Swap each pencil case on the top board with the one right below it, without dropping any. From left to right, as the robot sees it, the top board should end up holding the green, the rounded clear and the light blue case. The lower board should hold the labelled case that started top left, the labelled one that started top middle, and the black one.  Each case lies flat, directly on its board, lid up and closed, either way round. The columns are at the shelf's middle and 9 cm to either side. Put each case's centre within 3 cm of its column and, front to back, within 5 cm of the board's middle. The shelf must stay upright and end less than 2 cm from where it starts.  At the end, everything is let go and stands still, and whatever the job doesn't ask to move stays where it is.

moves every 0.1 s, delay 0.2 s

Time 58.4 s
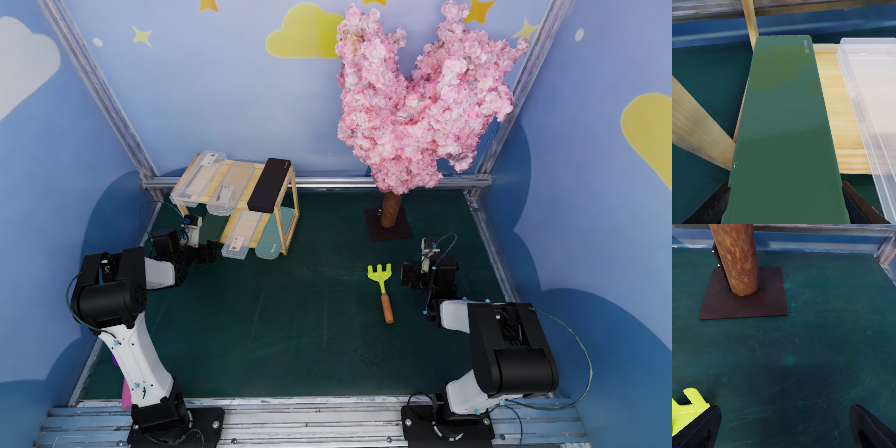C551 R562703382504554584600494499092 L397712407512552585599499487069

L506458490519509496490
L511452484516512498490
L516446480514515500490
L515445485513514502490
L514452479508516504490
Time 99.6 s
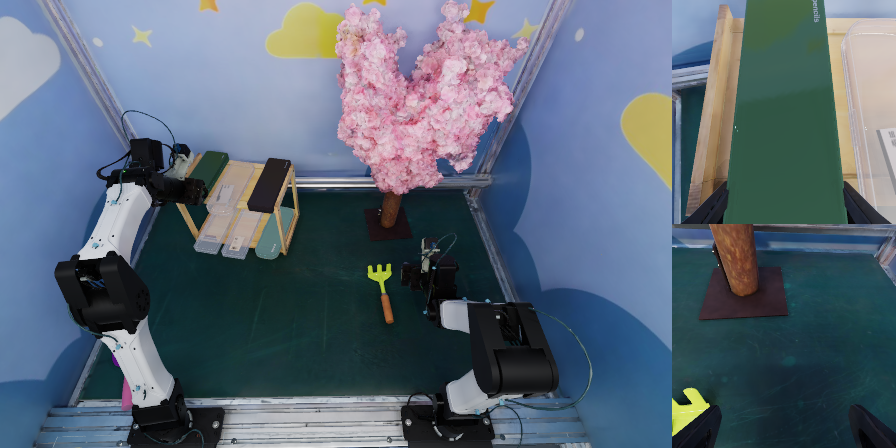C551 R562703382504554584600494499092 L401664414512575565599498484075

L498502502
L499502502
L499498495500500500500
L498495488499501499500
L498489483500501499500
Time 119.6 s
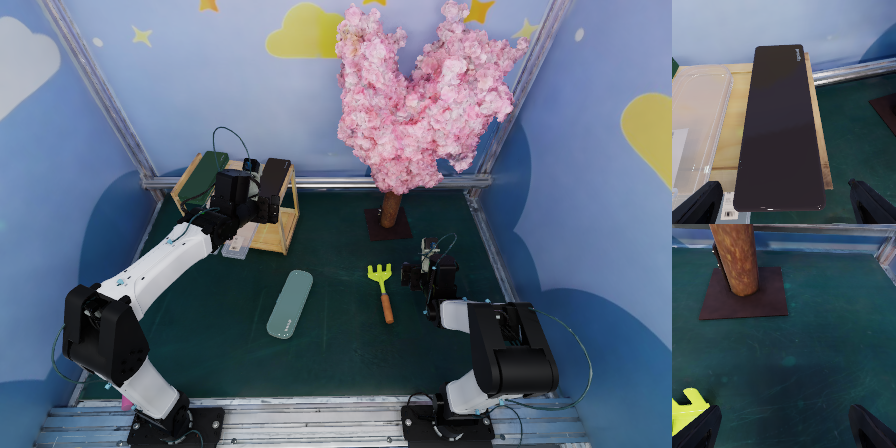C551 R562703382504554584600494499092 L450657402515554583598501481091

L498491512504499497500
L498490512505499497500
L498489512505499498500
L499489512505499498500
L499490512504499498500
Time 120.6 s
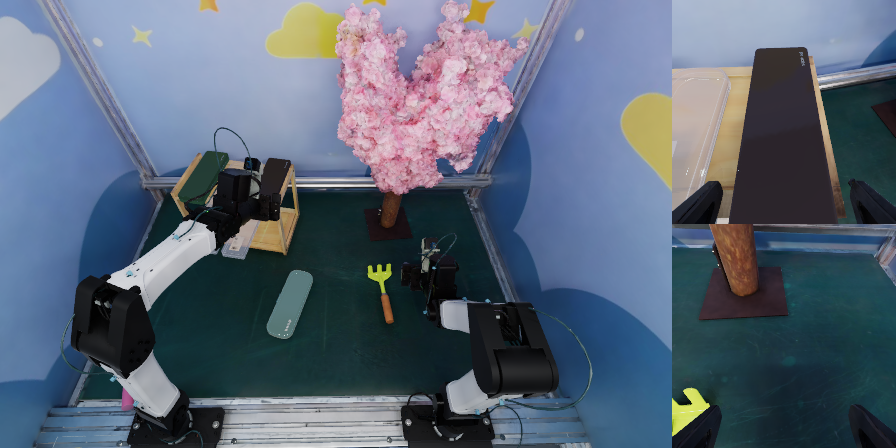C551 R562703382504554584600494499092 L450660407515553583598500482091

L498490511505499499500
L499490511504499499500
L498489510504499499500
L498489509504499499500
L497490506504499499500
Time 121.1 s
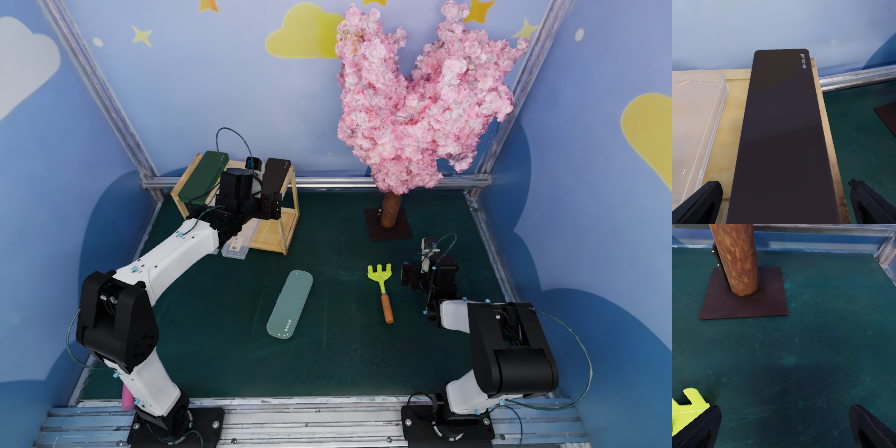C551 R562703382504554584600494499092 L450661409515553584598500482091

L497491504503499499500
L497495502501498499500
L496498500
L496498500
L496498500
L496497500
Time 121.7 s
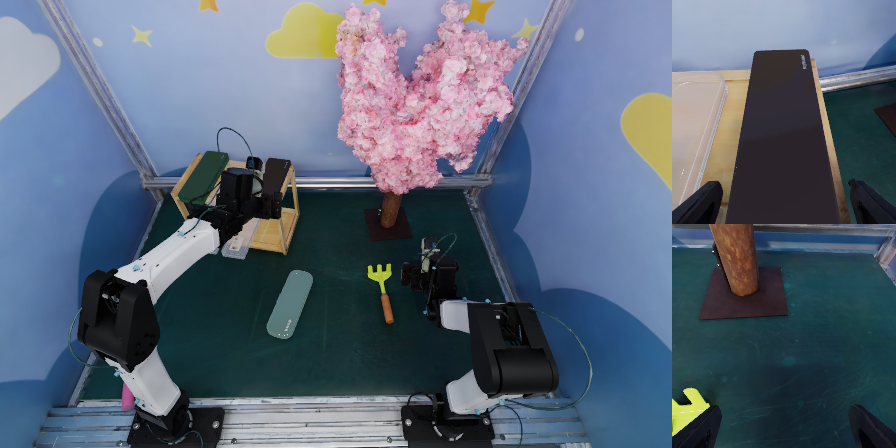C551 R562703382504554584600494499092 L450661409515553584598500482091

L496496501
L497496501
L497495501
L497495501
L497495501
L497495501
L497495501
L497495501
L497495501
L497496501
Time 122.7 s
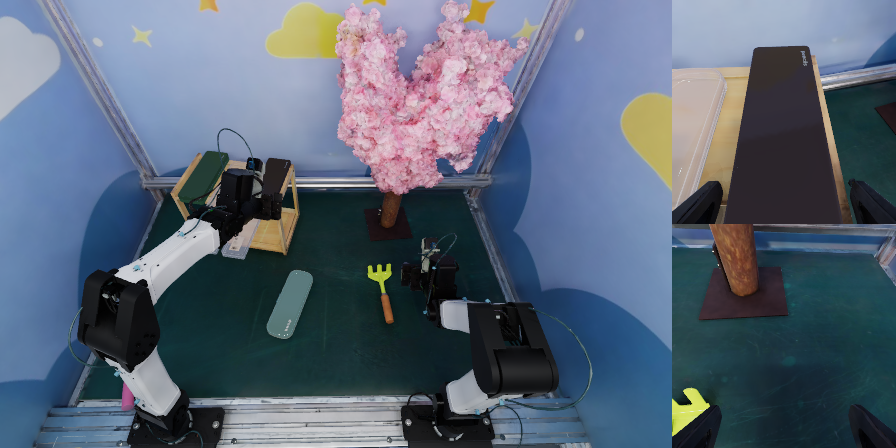C551 R562703382504554584600494499092 L450662409515553583598500482091

L497496501
L498496500
L499497500
L499497499
L499497499
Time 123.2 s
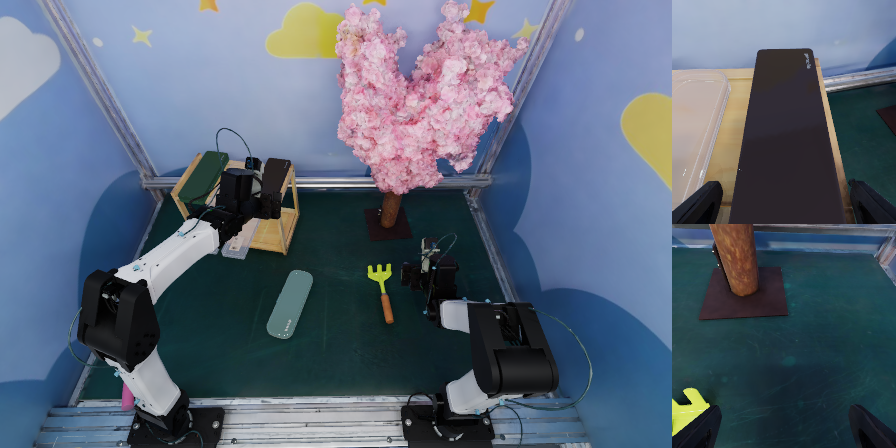C551 R562703382504554584600494499092 L450662409515552584599500483091

L499497499
L499497499
L499497499
L499497499
L499497499
L499497499
L499497499
L499497499
L499496500
L499496500
L499497500
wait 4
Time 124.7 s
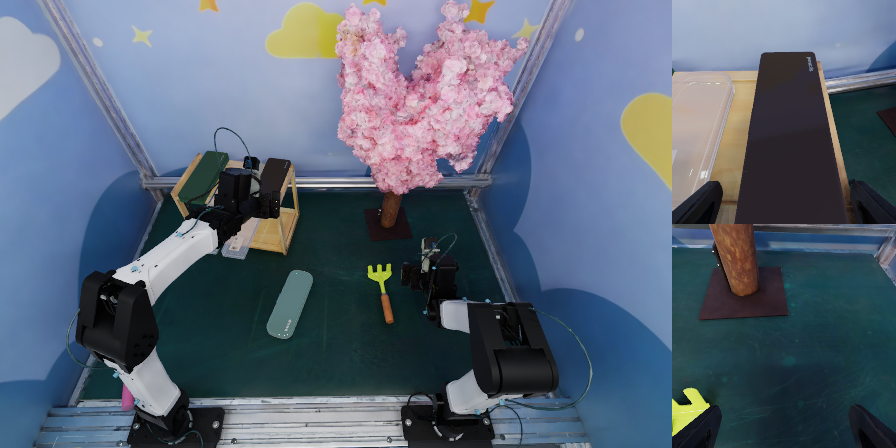C551 R562703382504554584600494499092 L449661409514552584599500484091

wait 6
L502499500
L502499501
L502498501
L502498501
L502498501
hold
hold
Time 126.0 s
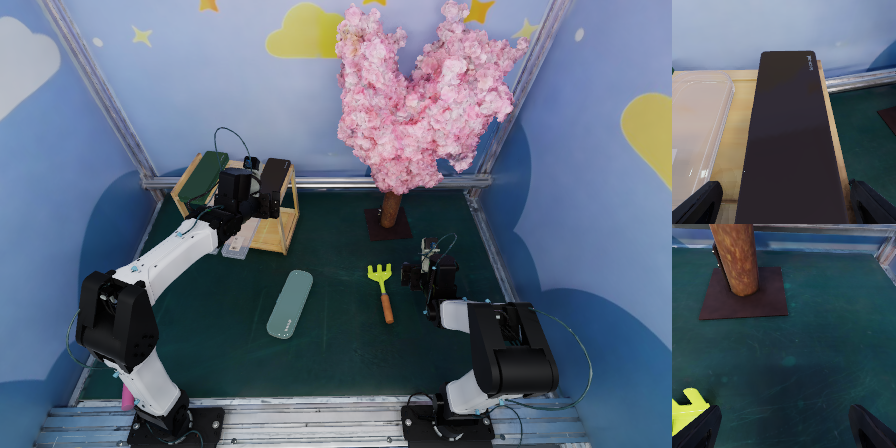C551 R562703382504554584600494499092 L449661409514552584599500484091

hold
hold
L501502500
L501502500
L501502500499500500460
L501502500499500500460
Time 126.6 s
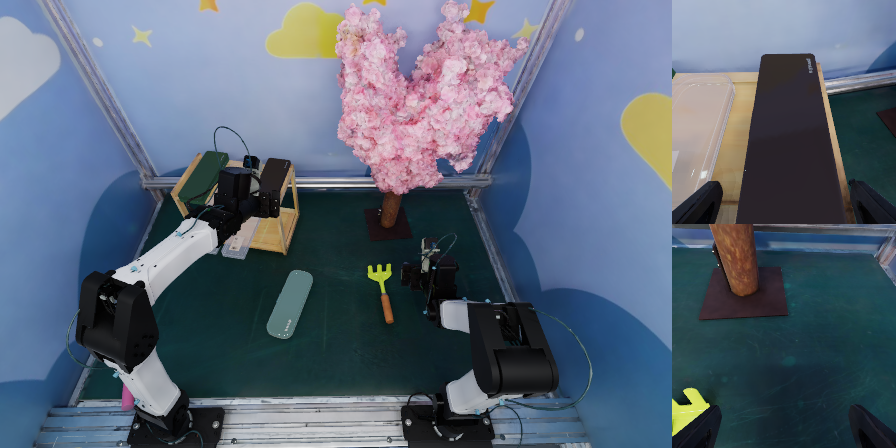C551 R562703382504554584600494499092 L449660409514552584599500484091

L501502500499500500460
L501502500499500500460
L501502500500500500460
L501502500500500500460
L501503501
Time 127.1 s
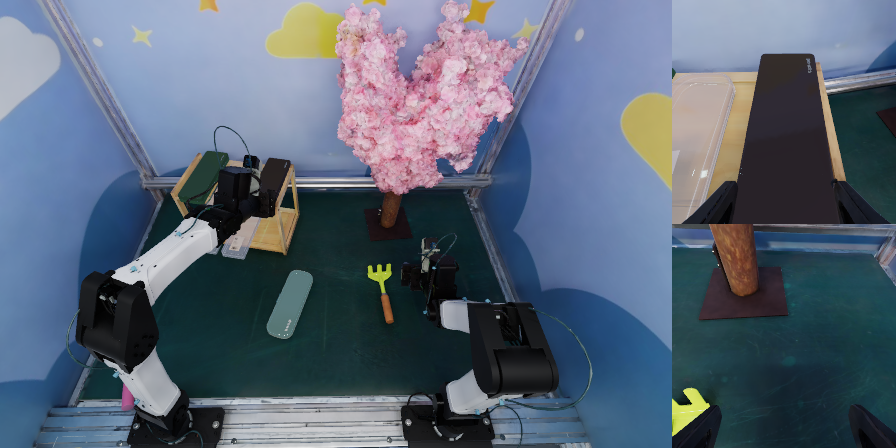C551 R562703382504554584600494499092 L449660409514552584599500484069

L501503501
L501502501
L501502501
L500502501
L500503501
L501503501
L501503500
L501502501
L501503501
L501503501
L501503501
L501503501
L500491499502500500490
L500480497504499500490
L499474492504499500490
L498468488505499500490
L496461475506500499490
L495454465508501499490
L493459457507501499490
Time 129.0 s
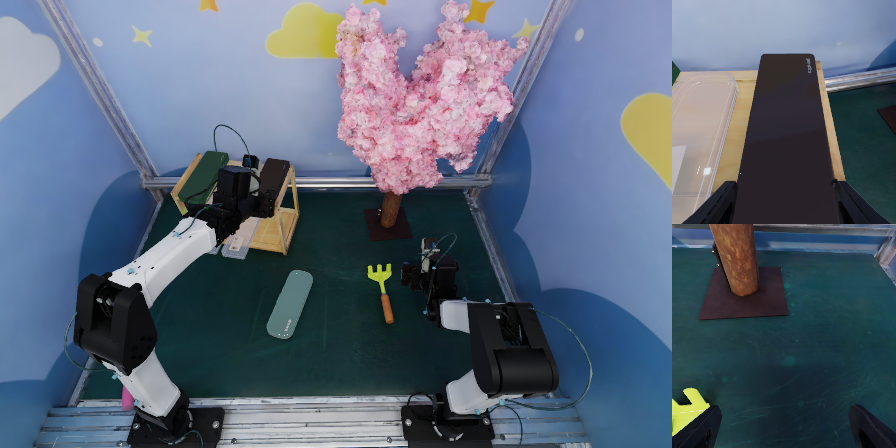C551 R562703382504554584600494499092 L449658407513553584599501484069

L492473453504502499490
L492487454
L492498455498502501490
L493502455497502501490
L492502454
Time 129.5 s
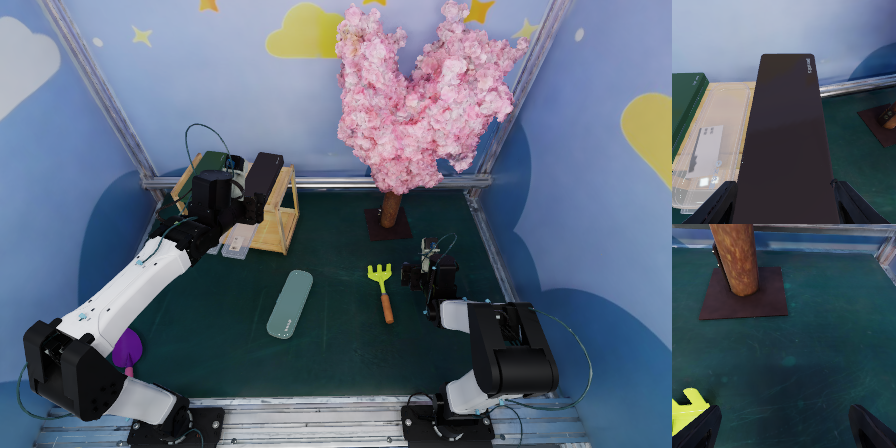C551 R562703382504554584600494499092 L447644391516547587598500482069

L494502468
L493503468500501500490
L492506467500501499490
L491509458499502499490
L494504469
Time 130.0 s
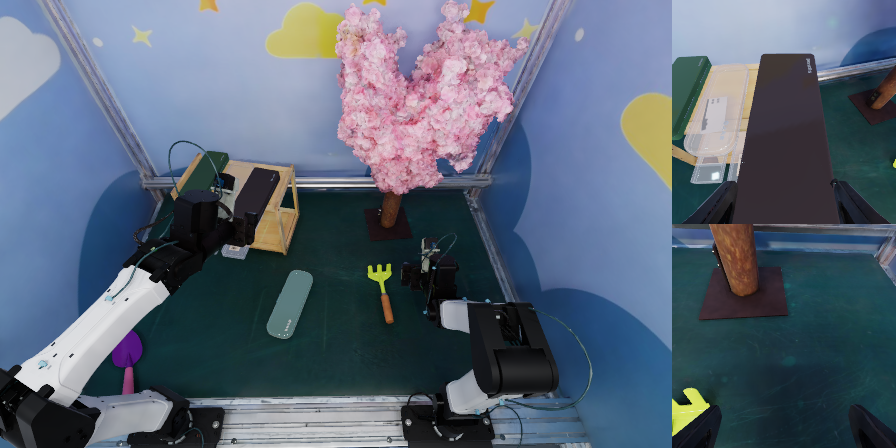C551 R562703382504554584600494499092 L445644376519548585598500479069

L494505470501501499490
L494513469500502500490
L493521462
L492525464497501501490
L492530470496500501490
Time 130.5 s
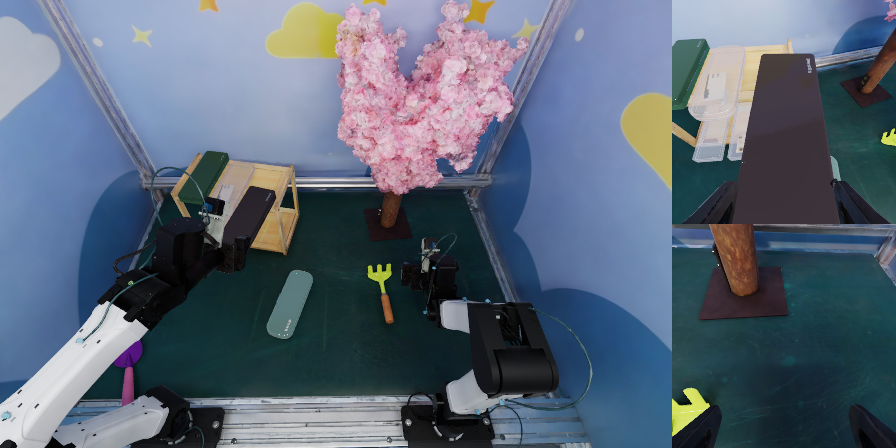C551 R562703382504554584600494499092 L442647361522549584597500475069

L491536476494500501490
L490544488493496502490
L490545499494494501490
L491540506495492500490
L488534517499490499490
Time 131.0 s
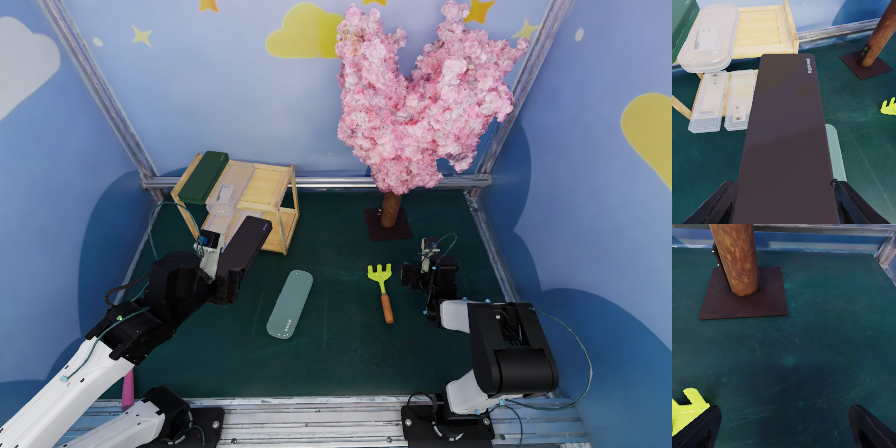C551 R562703382504554584600494499092 L439659350522555581597500474069

L485527527502487499490
L481526533504484499490
L485521540507486500490
L489514545510489500490
L492508549512491501490
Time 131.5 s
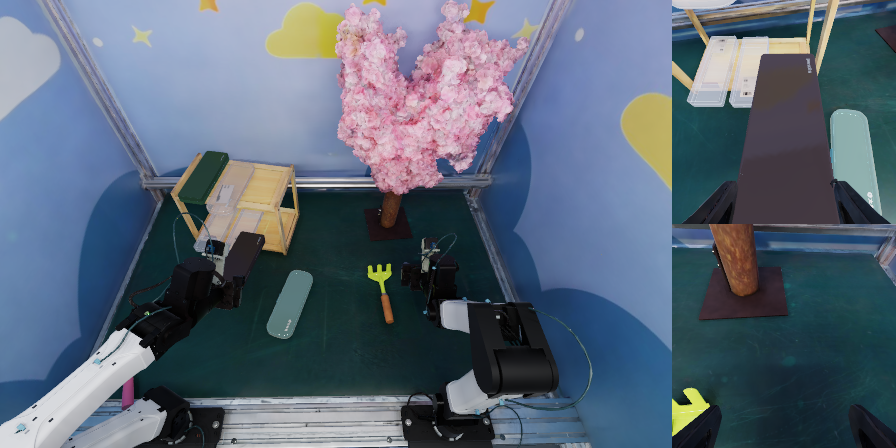C551 R562703382504554584600494499092 L434676355510562578599501486069

L498499551515493500490
L503493552517495501490
L505489553518497501490
L503485542516497501490
L503482544517498501490
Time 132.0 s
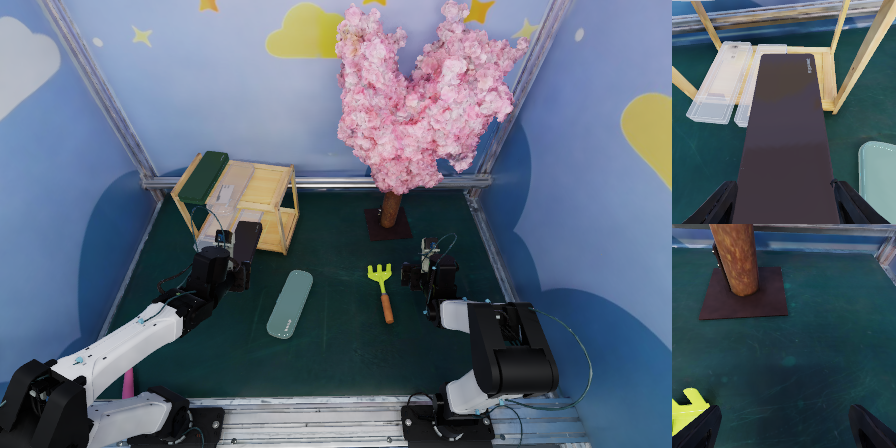C551 R562703382504554584600494499092 L434685372502557582600504495069

L505482547518499501490
L507488553518500502490
L511498549515502500490
L515501544513505498490
L518502541511507496490
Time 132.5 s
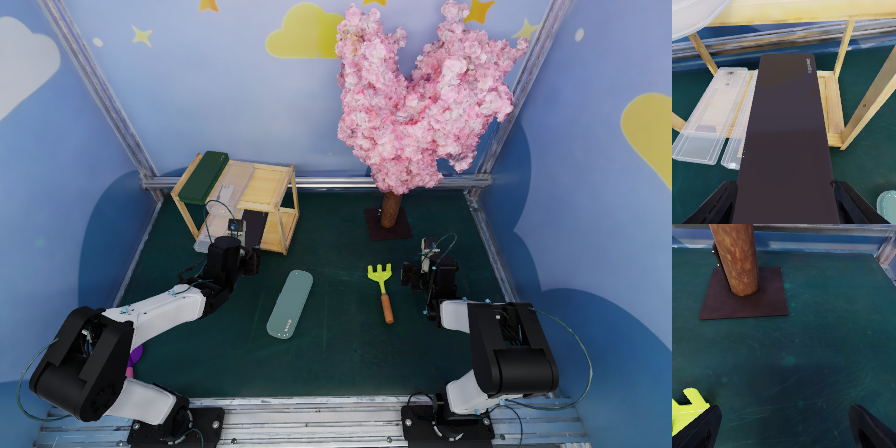C551 R562703382504554584600494499092 L436688386500549587600508495069

L515496532510506496490
L516502527507506494490
L515510523504505492490
L513514521502504492490
L510518517499503493490
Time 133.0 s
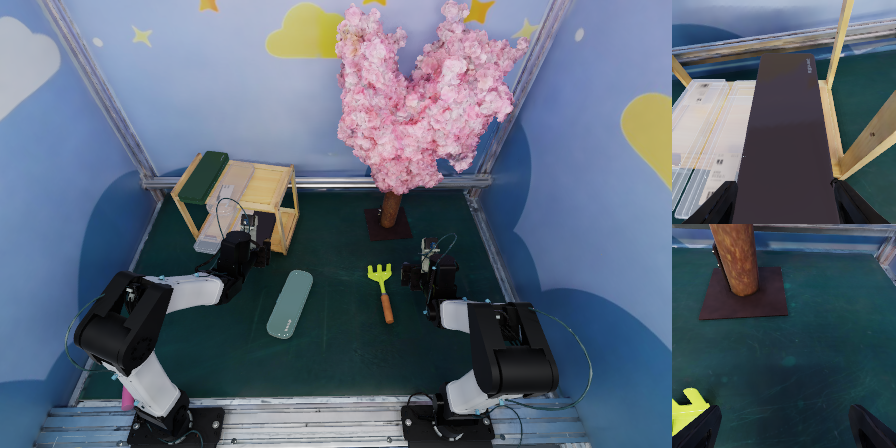C551 R562703382504554584600494499092 L442695398507545589599505489069

L507515514499503494490
L505509514500502495490
L503509510500502496490
L501509507499501497490
L500508506
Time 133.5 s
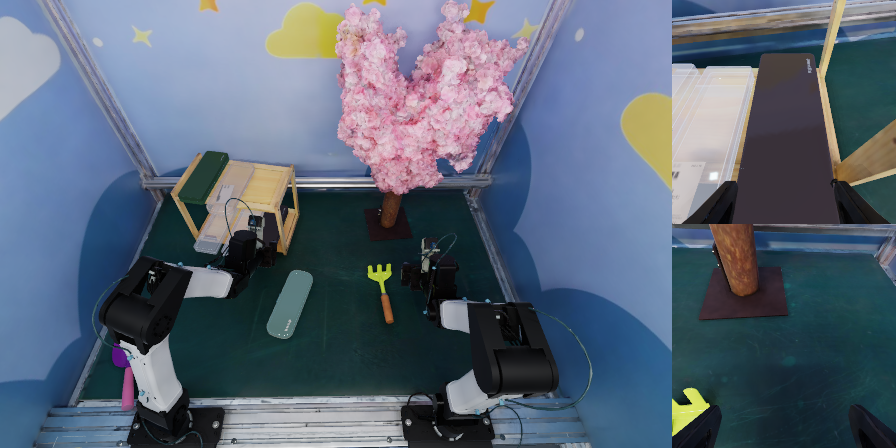C551 R562703382504554584600494499092 L445704401512550586599500486069

L499507506499500498490
L499508505499500499490
L498508505498500499490
L498505503500500499490
L498501501501500500490
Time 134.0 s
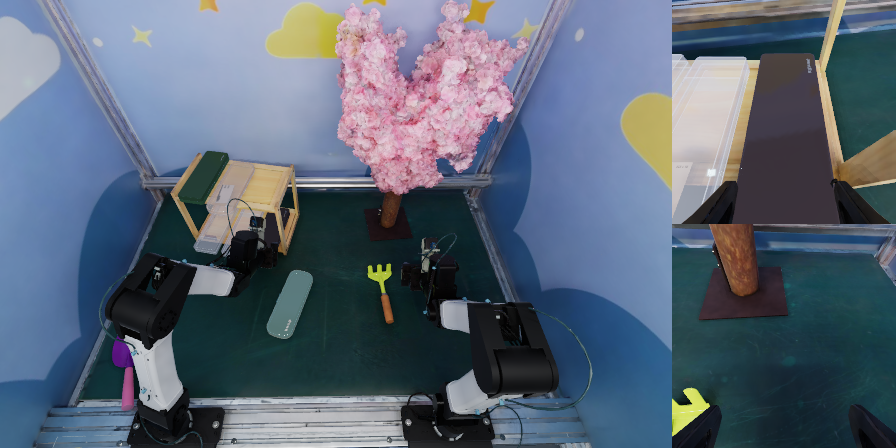C551 R562703382504554584600494499092 L445707402512552584599500486069

L498500501
L498500501
L498500501
L498500501
L498500501
L498500501
L498500501
L498501501
L498501501
L499503500
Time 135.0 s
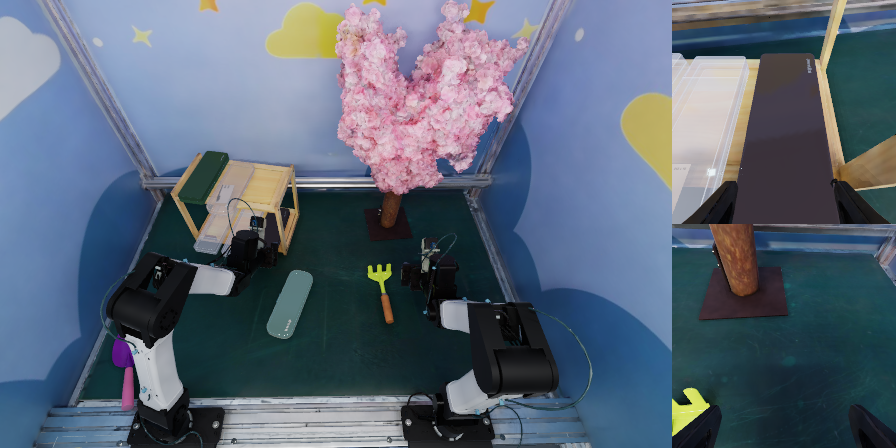C551 R562703382504554584600494499092 L445706403512552585599499486069

L499504499
L499504499
L499504498
L499505498
L499504498499500501514
L499504498499500501512
L499504499499500500511
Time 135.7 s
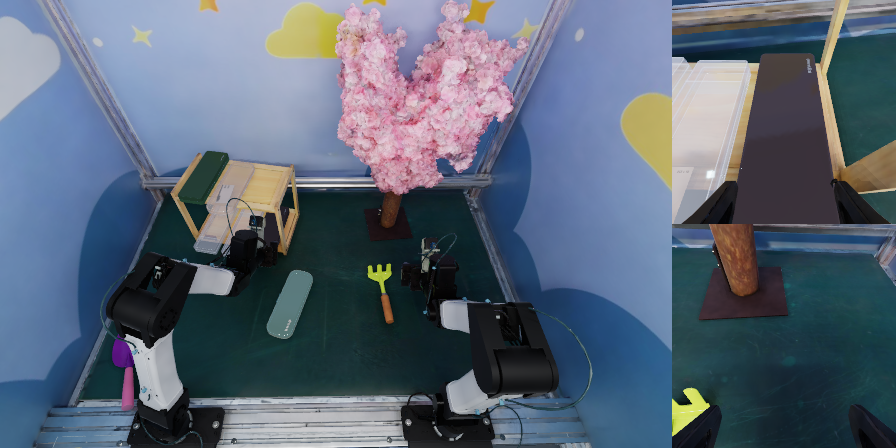C551 R562703382504554584600494499092 L445706403512551585599499486069

L499506498
L499507497
L498508496
L497507487496500502500
L495506478495499502500
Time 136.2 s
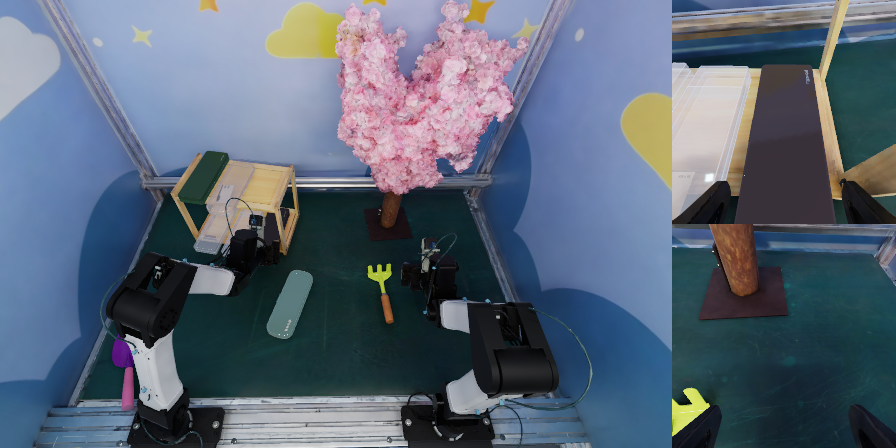C551 R562703382504554584600494499092 L445705403513549586599499486080

L494501468494499503500
L495490463495499502500
L500487458494499502500
L506492453492500502500
L506503455490500503500
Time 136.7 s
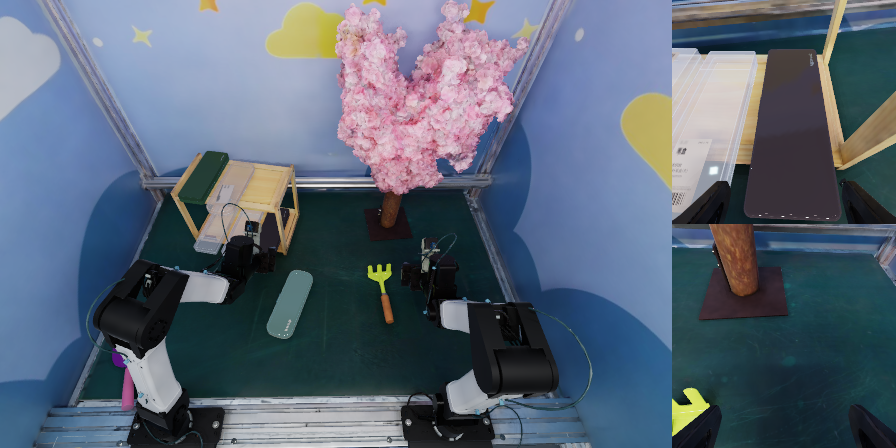C551 R562703382504554584600494499092 L443704396511552585599500487080

L507511453488500503500
L507514452487500504500
L509513451487500504500
L510512450488501504500
L508512449489500504500
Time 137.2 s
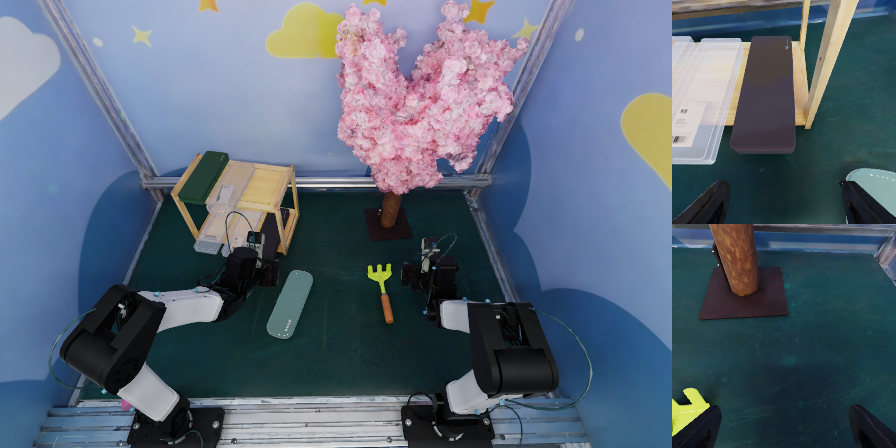C551 R562703382504554584600494499092 L449700379514557581599499483080

L506514450489500505500
L505514449489500505500
L503513450489500505500
L501513451490500505500
L500514450490500506500
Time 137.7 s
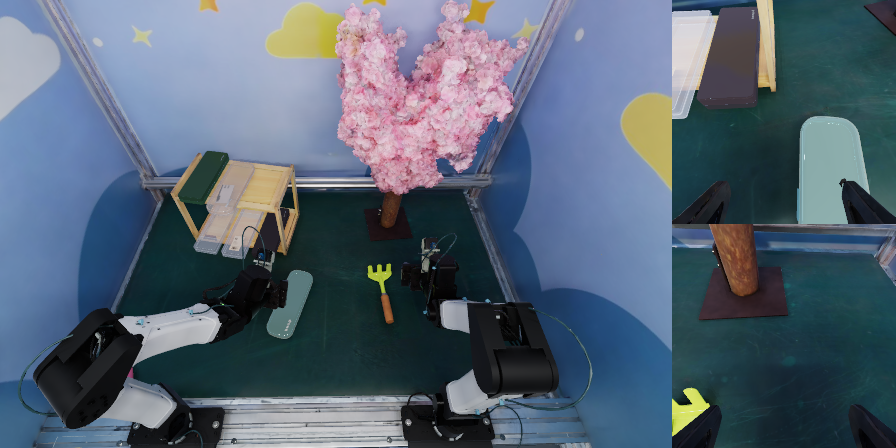C551 R562703382504554584600494499092 L457700365518562576598498478080

L498516449490500506500
L496516452491500507500
L491518458491498507500
L487519464492497507500
L484520469493497507500
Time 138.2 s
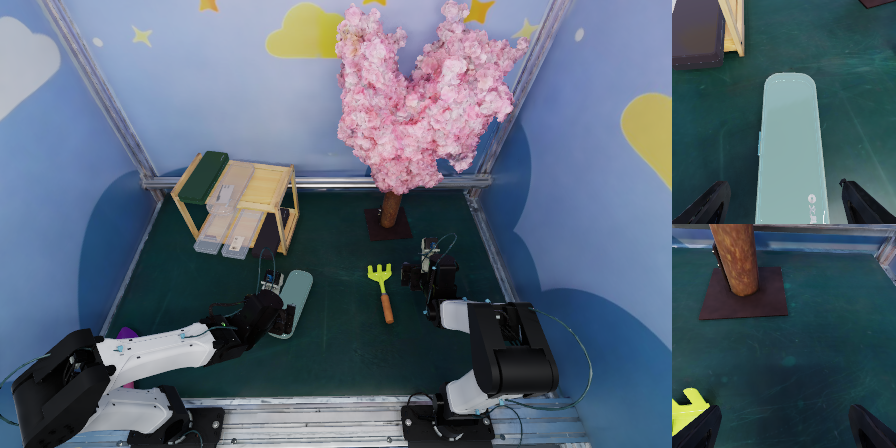C551 R562703382504554584600494499092 L463701348523567570596497472080

L483517475494497507500
L483515480495497507500
L484514484496497506500
L484514484496498506500
L484514485497498506500
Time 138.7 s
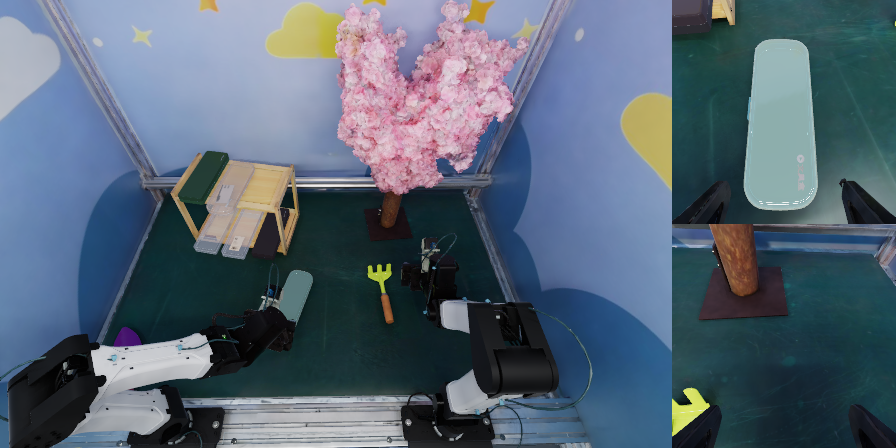C551 R562703382504554584600494499092 L463705339522571567596496473080

L486511488497498506500
L489508492498499505500
L492505495498499505500
L494504496499500504500
L493504496499500504500
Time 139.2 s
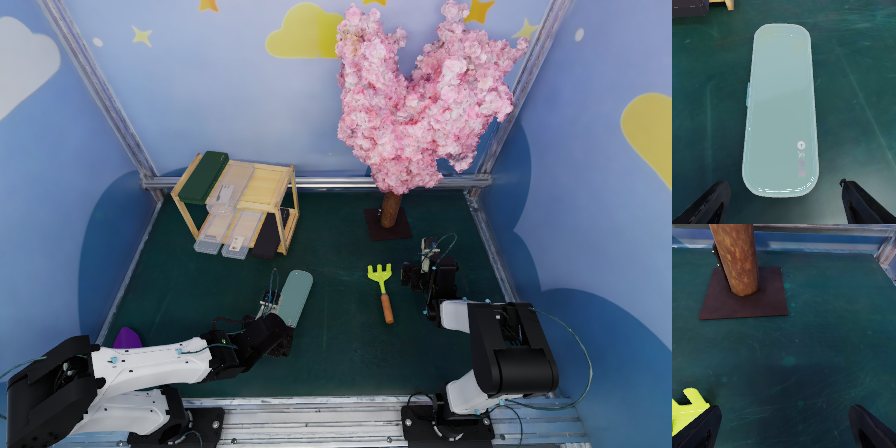C551 R562703382504554584600494499092 L462707337521573565596496473080

L493504496499500504500
L493505496498500504500
L493505495498500504500
L494505495498500504500
L494505495498500505500
L494505495498500505500
L493505495498500505500
L493505495498500505500
L493505495498500505500
L493505495498500505500
L493505495498500505500
L493505495498500505500
L493504496499500504500
L495503497499500503500
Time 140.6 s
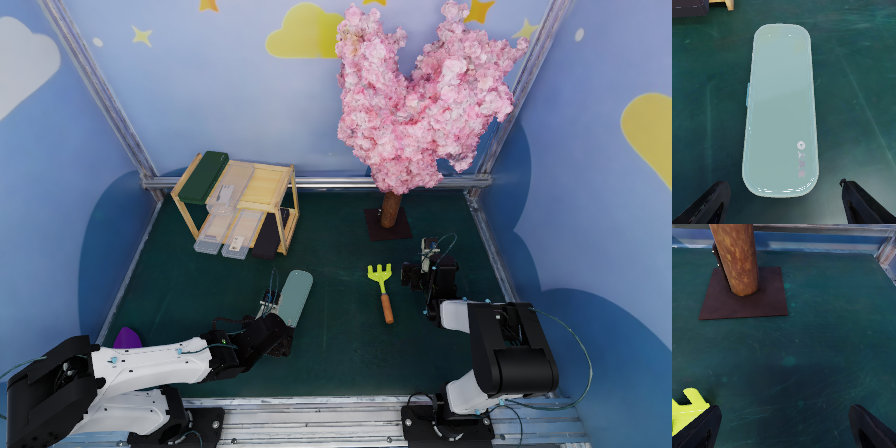C551 R562703382504554584600494499092 L462707337521573565596496473080

L497501498
L497501499
L498500499
L498500499
L498500499
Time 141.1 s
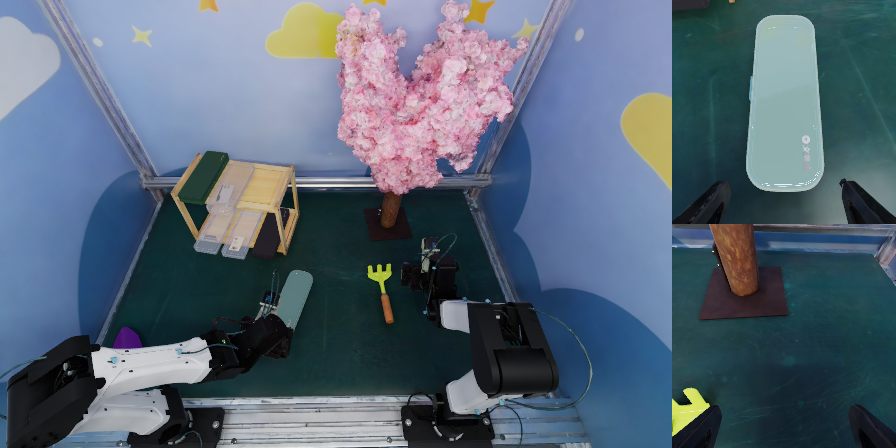C551 R562703382504554584600494499092 L461708336519574564596498473080

hold
hold
hold
hold
hold
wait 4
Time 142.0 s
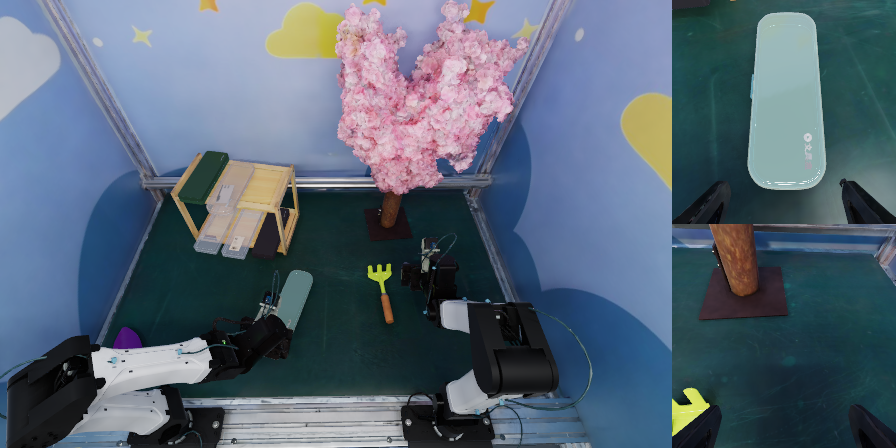C551 R562703382504554584600494499092 L461708336519574564596499473080

L502505503500501500512
L504509505500502499512
L505513507500502499506
L504517508
L504518509
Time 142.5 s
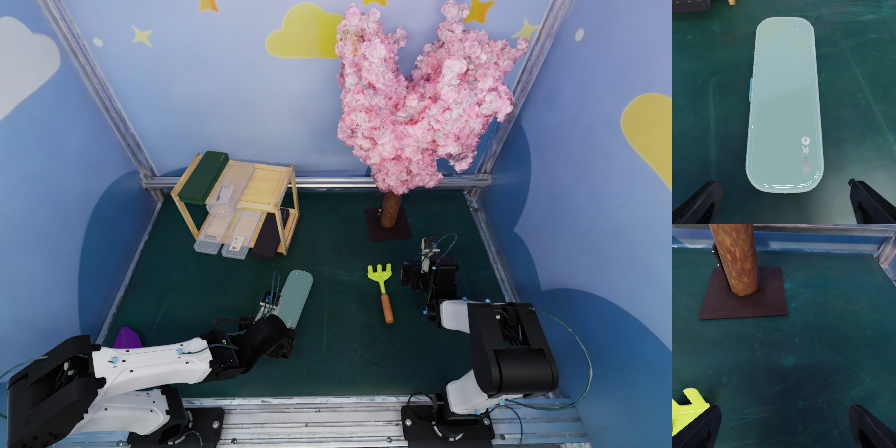C551 R562703382504554584600494499092 L462708336519574565596498473091

L505517509
L506515509499503499500
L506514508499503499500
L505512506499503499500
L505511505499503499500
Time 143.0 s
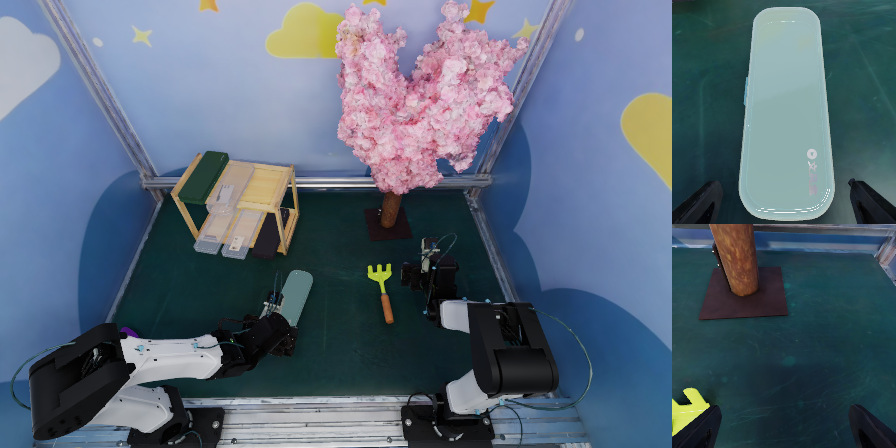C551 R562703382504554584600494499092 L462714340519574565596499473091

L504512505499503499500
L503511504
L502511503
L502510503
L500508502498501500500
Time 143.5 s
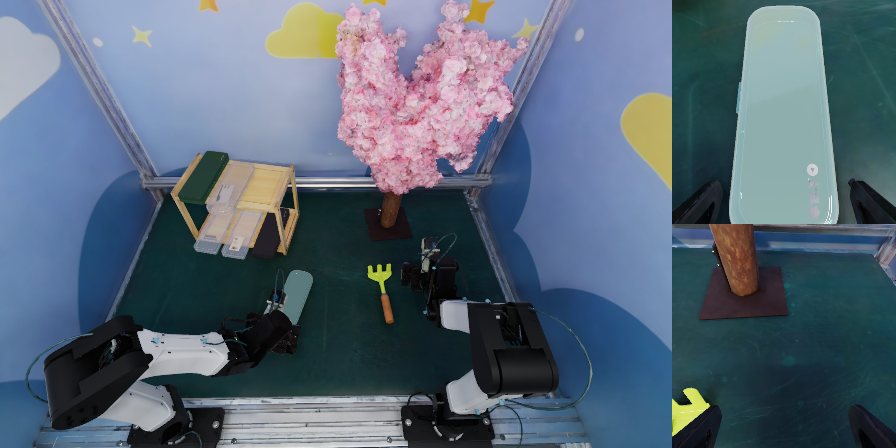C551 R562703382504554584600494499092 L463716342520573565596499472091

L499507500
L499505499
L499506499
L499506499
L499506499
L499506499
L499505499
L499505499
L499505499
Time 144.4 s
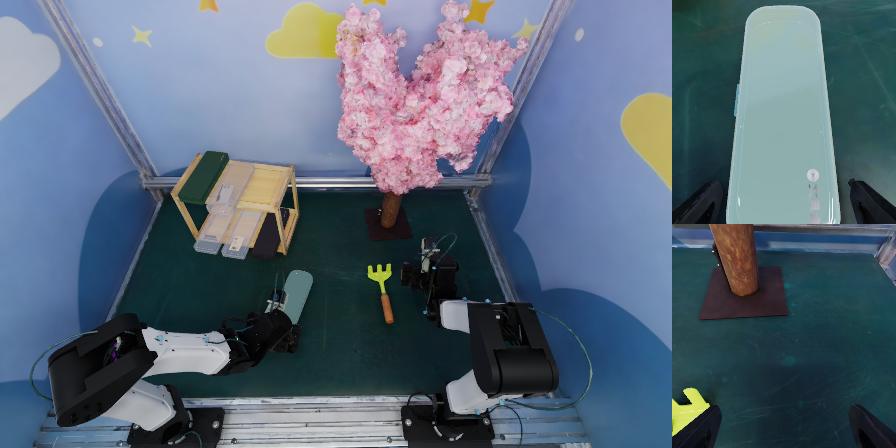C551 R562703382504554584600494499092 L464716342520573565596499472091

L499505499
L499505499
L499505499
L499504499
L499504499
L499504499
L499504499
L499504499
L500503499
L500502500
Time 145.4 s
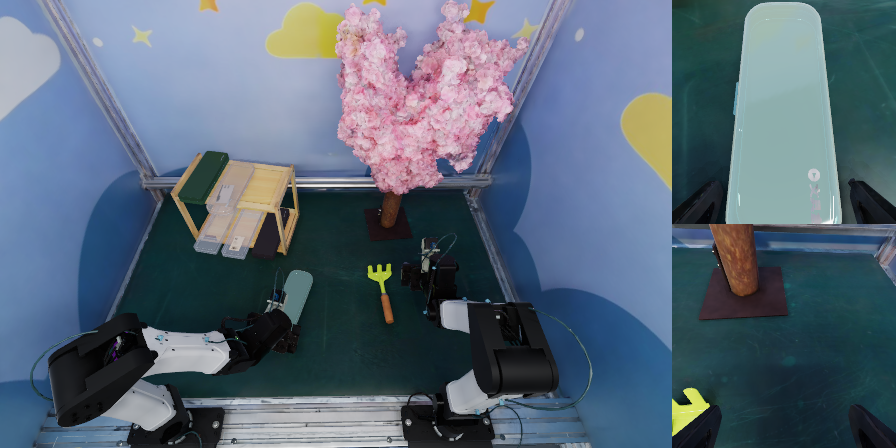C551 R562703382504554584600494499092 L463717342520574564596498472091

hold
hold
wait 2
L500500500500499500460
L500500500500499500460
L500500500500499500460
